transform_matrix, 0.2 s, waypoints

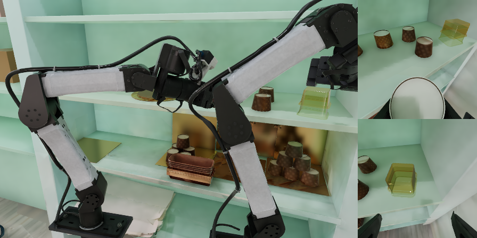R 161 -397 425, 85 -26 -47, -29 -96 0, 90. L 198 -97 365, 68 -67 -30, -69 -72 3, 52. Camera -522 -154 553, 92 21 -34, 23 -97 0
right matrix: 0.448 -0.290 0.846 0.161 -0.136 -0.957 -0.257 -0.397 0.884 0.000 -0.468 0.425; gripper: 0.090
left matrix: 0.234 -0.692 0.683 0.198 -0.191 -0.721 -0.666 -0.097 0.953 0.025 -0.301 0.365; gripper: 0.052

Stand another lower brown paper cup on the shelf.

right matrix: 0.447 -0.289 0.847 0.161 -0.135 -0.957 -0.256 -0.397 0.884 0.000 -0.467 0.425; gripper: 0.091
left matrix: 0.202 -0.663 0.721 0.238 -0.168 -0.749 -0.641 -0.106 0.965 0.008 -0.263 0.392; gripper: 0.051
